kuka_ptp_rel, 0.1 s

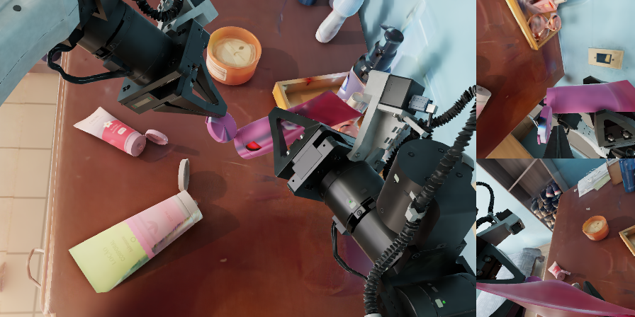R joints 8 44 33 -5 -14 36, 301 -147 245, 89 37 -26, 14 -77 -62, 54. L joints -25 113 113 -75 51 -16, 324 -62 241, -18 -77 -61, -18 -59 79, 0. Camera 7 6 699, 48 -17 -86, -8 -99 15

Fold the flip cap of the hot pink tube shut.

R: GRIP(43.4)
L: PTP_REL {A1 -0.06, A2 0.13, A3 0.22, A4 -0.16, A5 -0.08, A6 -0.02}
